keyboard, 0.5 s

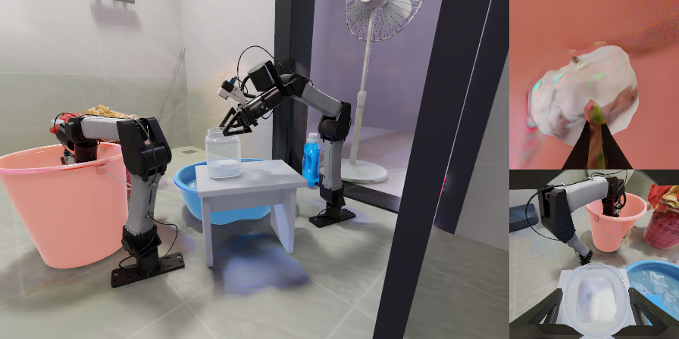R -89 131 756, -83 53 -19, -23 -1 97, 92. L -551 341 757, -32 93 18, 49 0 87, 14. Camera 533, 0 32 95, 100 0 0

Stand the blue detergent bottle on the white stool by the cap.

R> r13 k1 j2 L> a2 r10 i1 j1 z40
